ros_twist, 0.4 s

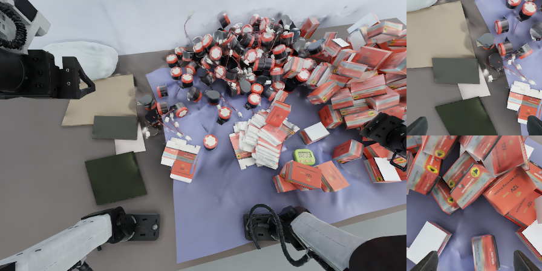R 247 -504 167, 53 -41 -74, -62 -79 0, 72. L 278 274 317, 50 0 -87, 0 -100 0, 94. Camera 58 -3 561, 41 0 -91, 0 -100 0

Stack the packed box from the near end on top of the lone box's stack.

right_twist: {linear: {x: 0.008, y: 0.037, z: -0.003}, angular: {x: -0.04, y: 0.01, z: -0.68}}
right_gripper: {position: 0.077}
left_twist: {linear: {x: 0.000, y: 0.000, z: 0.000}, angular: {x: 0.00, y: 0.00, z: 0.00}}
left_gripper: {position: 0.094}
